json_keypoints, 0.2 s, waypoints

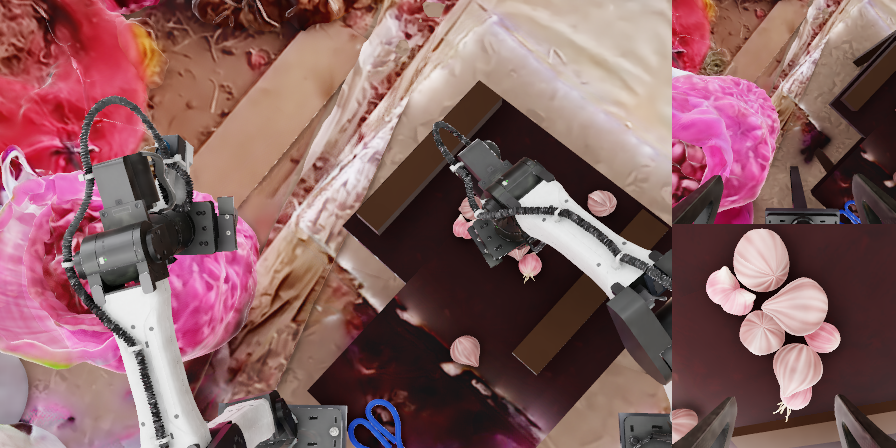R 296 -55 74, -2 2 -100, 51 -86 -2, 70. L 272 360 323, 42 0 -91, 1 -100 0, 94. Camera 5 -15 1280, 25 19 -95, 3 -98 -19
{"right": {"points": [298.3, -57.0, 194.3, 273.2, -16.3, 75.4, 319.6, -93.8, 73.4]}, "left": {"points": [222.3, 359.9, 432.5, 273.0, 303.5, 323.4, 271.7, 417.5, 323.5]}}

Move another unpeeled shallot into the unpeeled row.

{"right": {"points": [302.6, -62.0, 198.6, 277.8, -23.2, 78.7, 324.0, -102.2, 78.5]}, "left": {"points": [222.1, 359.9, 432.6, 272.8, 303.4, 323.5, 271.6, 417.4, 323.5]}}
